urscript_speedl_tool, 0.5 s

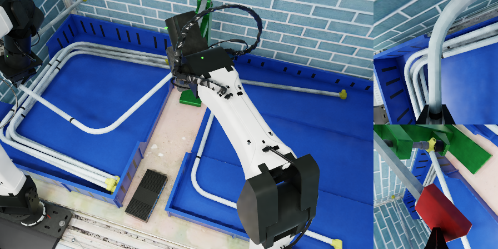R -22 532 503, -17 70 70, 24 71 -66, 0. L -484 611 519, -44 90 -7, 53 32 79, 13. Camera 800, -1 85 52, 100 1 0

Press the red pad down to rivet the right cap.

speedl(in_tool([-0.005, 0.016, 0.037, -0.19, -0.02, 0.01]), a=5) # right
rq_move(255) # right
speedl(in_tool([0.000, 0.000, 0.000, 0.00, 0.00, 0.00]), a=5) # left
rq_move(255) # left
